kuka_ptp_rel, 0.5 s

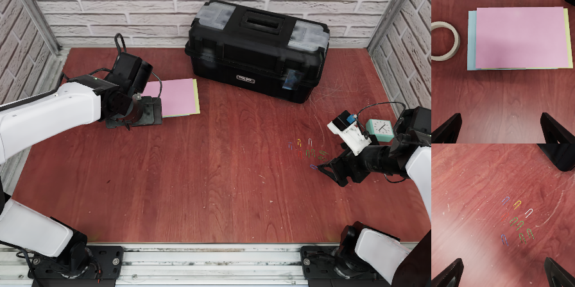R joints -24 60 34 -44 -35 -59, 228 -301 97, 48 41 -77, 65 -76 0, 93. L joints -25 87 58 -33 -17 -27, 343 194 111, 51 6 -86, 10 -99 -1, 89. Camera -118 -6 707, 53 0 -85, 0 -100 0

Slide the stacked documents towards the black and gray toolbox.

R: GRIP(93.4)
L: PTP_REL {A1 -0.07, A2 0.25, A3 0.26, A4 -0.16, A5 -0.18, A6 0.15}
L: GRIP(89.6)
